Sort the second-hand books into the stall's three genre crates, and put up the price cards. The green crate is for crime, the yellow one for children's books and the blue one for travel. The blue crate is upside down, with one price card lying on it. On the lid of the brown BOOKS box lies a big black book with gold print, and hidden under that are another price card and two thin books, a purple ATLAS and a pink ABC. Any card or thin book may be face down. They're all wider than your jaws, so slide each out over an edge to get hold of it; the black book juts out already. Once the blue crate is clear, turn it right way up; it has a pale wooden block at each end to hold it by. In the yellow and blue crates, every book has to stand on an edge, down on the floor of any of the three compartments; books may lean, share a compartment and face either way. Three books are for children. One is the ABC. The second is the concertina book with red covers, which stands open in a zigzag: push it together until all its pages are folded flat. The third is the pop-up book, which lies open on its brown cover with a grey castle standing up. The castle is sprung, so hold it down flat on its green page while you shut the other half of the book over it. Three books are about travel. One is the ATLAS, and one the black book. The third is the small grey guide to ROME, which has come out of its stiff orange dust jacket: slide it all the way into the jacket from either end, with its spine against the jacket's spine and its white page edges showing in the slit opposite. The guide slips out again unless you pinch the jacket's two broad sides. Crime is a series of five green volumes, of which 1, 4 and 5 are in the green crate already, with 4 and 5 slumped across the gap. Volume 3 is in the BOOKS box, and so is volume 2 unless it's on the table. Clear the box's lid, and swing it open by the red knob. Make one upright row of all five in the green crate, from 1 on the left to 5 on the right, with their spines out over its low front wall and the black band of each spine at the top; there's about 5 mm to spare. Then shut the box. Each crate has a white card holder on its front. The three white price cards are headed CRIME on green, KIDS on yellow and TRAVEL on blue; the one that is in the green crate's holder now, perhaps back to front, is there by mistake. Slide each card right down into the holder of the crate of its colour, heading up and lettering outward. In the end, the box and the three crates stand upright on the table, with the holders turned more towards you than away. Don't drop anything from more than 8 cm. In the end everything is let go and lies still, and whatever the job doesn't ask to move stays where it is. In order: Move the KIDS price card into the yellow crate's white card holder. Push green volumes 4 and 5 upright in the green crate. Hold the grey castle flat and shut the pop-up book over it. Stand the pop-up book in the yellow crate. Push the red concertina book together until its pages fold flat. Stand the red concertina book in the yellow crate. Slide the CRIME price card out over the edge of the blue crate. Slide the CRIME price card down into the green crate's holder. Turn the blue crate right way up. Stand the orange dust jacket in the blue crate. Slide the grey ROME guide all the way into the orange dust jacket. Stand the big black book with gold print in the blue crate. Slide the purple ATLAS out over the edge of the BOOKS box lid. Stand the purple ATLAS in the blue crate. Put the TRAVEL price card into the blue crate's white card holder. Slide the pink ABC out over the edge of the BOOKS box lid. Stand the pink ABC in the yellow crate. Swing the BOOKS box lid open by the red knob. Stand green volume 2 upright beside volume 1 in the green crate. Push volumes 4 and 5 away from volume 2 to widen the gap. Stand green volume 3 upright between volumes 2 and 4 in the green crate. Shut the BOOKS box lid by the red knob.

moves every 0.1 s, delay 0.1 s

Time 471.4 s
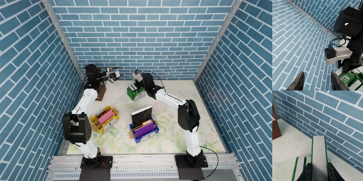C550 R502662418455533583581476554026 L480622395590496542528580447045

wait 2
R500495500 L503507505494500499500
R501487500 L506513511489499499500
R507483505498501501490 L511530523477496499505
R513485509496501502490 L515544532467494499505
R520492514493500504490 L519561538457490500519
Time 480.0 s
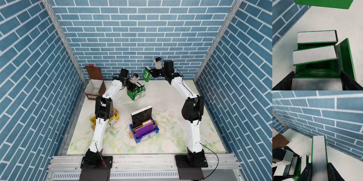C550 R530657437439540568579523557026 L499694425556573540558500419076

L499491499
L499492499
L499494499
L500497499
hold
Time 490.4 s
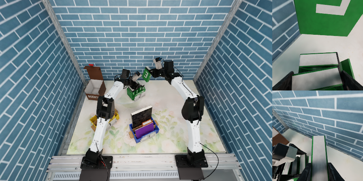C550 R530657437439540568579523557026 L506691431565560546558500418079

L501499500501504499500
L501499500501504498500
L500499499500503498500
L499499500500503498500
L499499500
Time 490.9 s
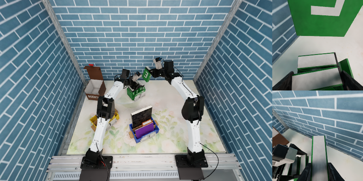C550 R530657437439540568579523557026 L507691431568559544554500416079

L500500500501502499500
hold
L501499500501502500500
L501500500501502500500
L501500501501503499500
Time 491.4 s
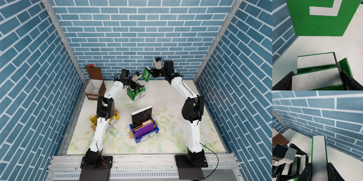C550 R530657437439540568579523557026 L507691431569558542552500415079

hold
hold
L501499500501503500500
L502498500501503500500
L501498500501503499500
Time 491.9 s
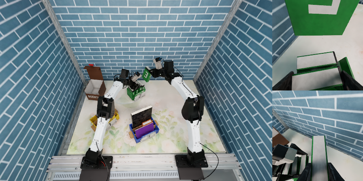C550 R530657437439540568579523557026 L507692431571558540550500413079

L501498500
L501498500501502499500
L501498500501503499500
L501498500
L502498500
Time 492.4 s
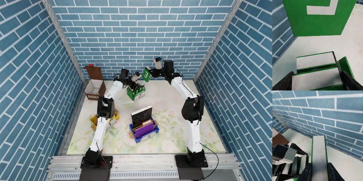C550 R530657437439540568579523557026 L507691431572557539547500412079

L502498500
L502498500
L501498500
L501498500
L501498500
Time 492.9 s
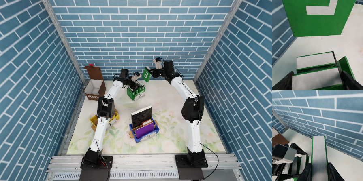C550 R530657437439540568579523557026 L507691431573557538546500411079

hold
L501498500
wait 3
L501501500
L501504500
L501506500
L501508500
L501508500
L500507500
L499506500
L499506500
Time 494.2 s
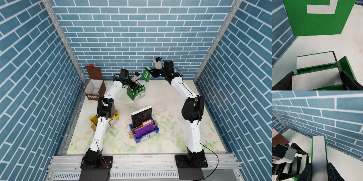C550 R530657437439540568579523557026 L507692431574556538546500411079

L499506500
L499506500
L498506500499498502500
L497506499499498503500
L497506499499498503500
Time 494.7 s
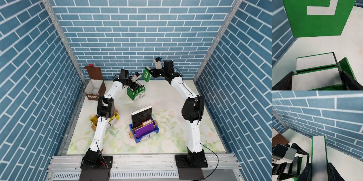C550 R530657437439540568579523557026 L508692431575554538545500411079

L497505499499498503500
L497506500499498503500
L498505499498499503500
L498505499498499502500
L498505499
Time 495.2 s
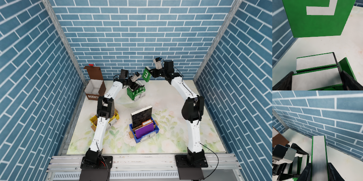C550 R530657437439540568579523557026 L508692431575554539546501411079

L498505499
L498505499
L498503499498499501490
L498501499
L498501499
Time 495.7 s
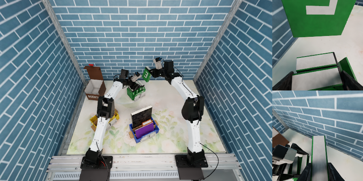C550 R530657437439540568579523557026 L508692431574555539546501411078

L498500499
L498500499499500500514
L498500499499500500513
L499500499499500500510
L501497499
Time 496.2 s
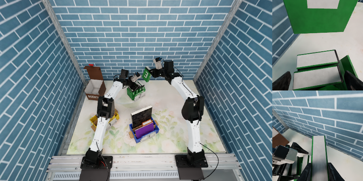C550 R530657437439540568579523557026 L507693431572557540547502412090

L501497499
L501497499
L502497499
L502497499
L502497499
L502496500
L502496500
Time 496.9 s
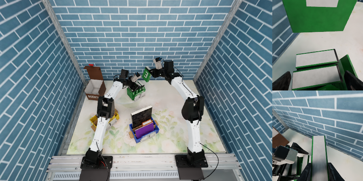C550 R530657437439540568579523557026 L507693431572557539547501412090

L502496500
L502497501
L501497501
L500497502
L500498502
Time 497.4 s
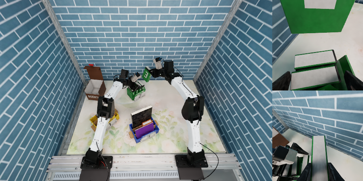C550 R530657437439540568579523557026 L507693431573557538546500411090

L501498502
L501498501
L500498501
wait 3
L499496500
L498490499
L497485498
